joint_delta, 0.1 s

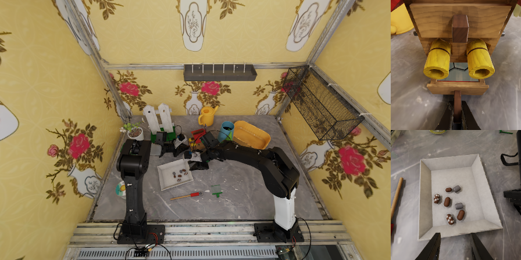R joints 41 118 82 -25 -38 -49, 296 86 76, -12 72 -68, 99 17 1, 34. L joints -6 129 68 12 54 43, 457 120 12, 30 -85 -44, -94 -33 -1, 8. Camera -59 61 802, 64 0 -77, -1 -100 -1

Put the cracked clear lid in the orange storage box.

R501507508490489503501 L544471468439524569492
